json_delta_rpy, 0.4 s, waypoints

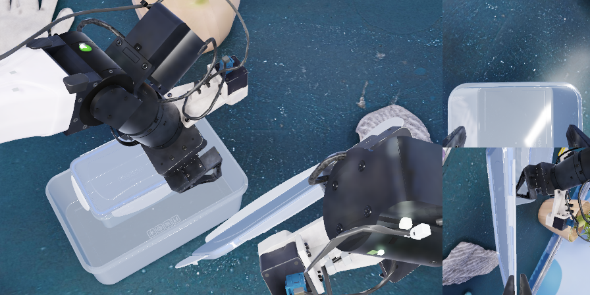R 93 -101 285, 54 35 -77, 62 45 64, 1. L 234 38 112, 23 -38 -90, -85 -52 0, 89. Camera -129 -3 731, 50 1 -86, 2 -100 0

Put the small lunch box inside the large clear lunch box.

{"right": {"position": {"x": 0.3, "y": -0.2, "z": 0.1}, "rotation": {"roll": 0.1, "pitch": -0.1, "yaw": -0.1}, "grip": 0.00}, "left": {"position": {"x": -2.0, "y": -4.5, "z": -28.1}, "rotation": {"roll": -1.8, "pitch": -1.5, "yaw": -0.1}, "grip": 0.83}}
